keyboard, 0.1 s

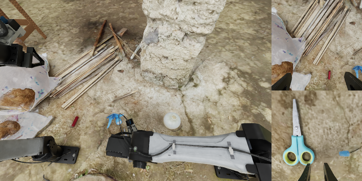R -12 588 78, -5 98 19, 93 -3 36, 25. L -410 313 336, 5 87 50, 100 0 -10, 92. Camera 622, -3 84 54, 100 4 0

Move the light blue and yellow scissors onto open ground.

R> a1 f4 x1
